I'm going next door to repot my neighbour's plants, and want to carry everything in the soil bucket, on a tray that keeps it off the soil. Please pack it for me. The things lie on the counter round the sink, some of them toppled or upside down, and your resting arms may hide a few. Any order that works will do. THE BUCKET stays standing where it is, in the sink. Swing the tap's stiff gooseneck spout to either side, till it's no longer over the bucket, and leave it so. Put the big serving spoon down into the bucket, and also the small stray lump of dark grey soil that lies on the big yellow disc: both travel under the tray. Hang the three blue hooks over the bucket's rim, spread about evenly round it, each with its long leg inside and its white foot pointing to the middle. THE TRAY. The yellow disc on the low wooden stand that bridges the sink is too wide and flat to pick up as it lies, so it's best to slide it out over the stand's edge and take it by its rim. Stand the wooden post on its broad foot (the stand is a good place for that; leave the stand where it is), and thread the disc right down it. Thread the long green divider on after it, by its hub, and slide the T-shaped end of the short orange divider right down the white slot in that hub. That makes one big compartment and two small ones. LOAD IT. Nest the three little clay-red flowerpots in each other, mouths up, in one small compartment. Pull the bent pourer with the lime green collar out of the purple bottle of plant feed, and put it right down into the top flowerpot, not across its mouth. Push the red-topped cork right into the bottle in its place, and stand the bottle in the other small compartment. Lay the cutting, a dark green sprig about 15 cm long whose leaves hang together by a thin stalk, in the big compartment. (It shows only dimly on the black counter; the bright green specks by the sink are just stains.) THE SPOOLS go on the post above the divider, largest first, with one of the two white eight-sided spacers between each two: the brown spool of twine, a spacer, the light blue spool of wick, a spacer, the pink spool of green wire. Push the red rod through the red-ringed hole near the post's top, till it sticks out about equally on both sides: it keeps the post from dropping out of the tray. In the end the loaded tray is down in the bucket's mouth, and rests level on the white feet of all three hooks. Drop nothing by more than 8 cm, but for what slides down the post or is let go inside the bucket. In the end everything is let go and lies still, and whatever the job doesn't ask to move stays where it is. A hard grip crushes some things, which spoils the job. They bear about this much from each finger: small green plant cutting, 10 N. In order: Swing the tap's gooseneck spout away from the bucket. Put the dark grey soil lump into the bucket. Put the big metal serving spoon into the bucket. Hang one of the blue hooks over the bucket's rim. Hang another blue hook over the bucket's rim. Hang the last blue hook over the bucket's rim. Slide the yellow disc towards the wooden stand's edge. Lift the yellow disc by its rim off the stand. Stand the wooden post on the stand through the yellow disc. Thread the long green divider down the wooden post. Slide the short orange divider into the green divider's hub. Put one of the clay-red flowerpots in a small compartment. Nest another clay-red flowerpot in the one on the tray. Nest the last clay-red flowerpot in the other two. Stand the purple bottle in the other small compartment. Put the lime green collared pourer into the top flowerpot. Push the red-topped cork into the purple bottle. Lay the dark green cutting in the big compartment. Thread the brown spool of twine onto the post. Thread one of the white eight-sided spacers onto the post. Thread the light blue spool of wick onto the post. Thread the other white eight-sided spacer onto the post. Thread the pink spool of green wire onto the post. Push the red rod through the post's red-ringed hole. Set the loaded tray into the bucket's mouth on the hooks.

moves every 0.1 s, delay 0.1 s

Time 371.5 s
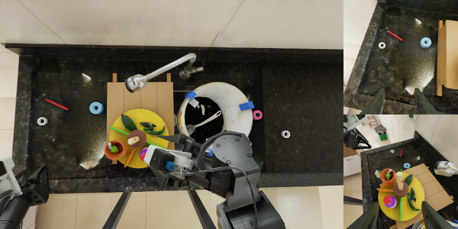C584 R498600236422556529537503593068 L410626224484577562597500524047

R540509495495518495500 L482534518500484500500
R541511494494519495500 L480530521502483500500
R541512493493518495500 L480526523503483501500
R542512494493518495500 L480528523502483501500
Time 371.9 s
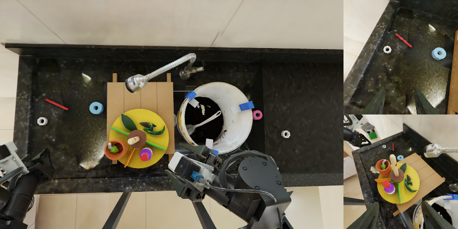C584 R510601232430559540553505585068 L404636232475575561592500539047

R543513493493519495500 L479527524503483501500
R541512493493518494500 L478525525503484502500
R541512492493518494500 L478523526504484502500
R542511493494518494500 L478523528504483502500
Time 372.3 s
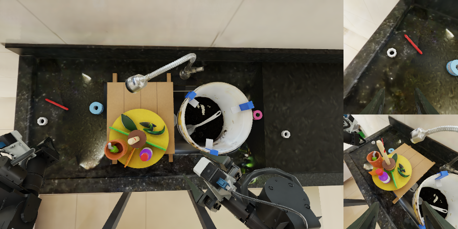C584 R522602228440564548567507574068 L398647240465574558585499552047

R542512492494518495500 L479523527504483502500
R544512492493519495500 L475523523504484502500
R545513491493519495500 L470523519504485502500
R542512492493518495500 L470520516503486502500
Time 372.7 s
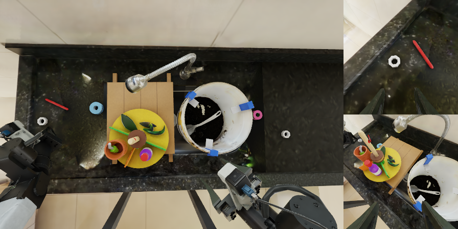C584 R535603223452568555580508560068 L392657248457572555577498563047

R542512491493518494500 L477516511501491502500
R544512490493519494500 L481510507500494502500
R541512491493517495500 L484506506500496502500
R543512490493518495500 L488503505500497502500
